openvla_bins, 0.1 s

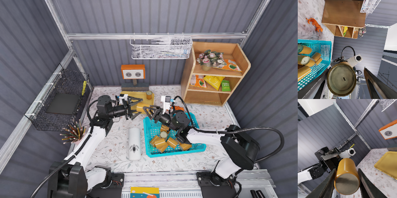R -12 44 707, -85 -52 13, 23 -14 96, 49. L -46 37 710, 92 -23 31, 4 -74 -67, 78. Camera 873, -1 -63 -77

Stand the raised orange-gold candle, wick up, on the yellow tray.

128 128 128 128 128 128 18 128 128 128 128 128 128 222
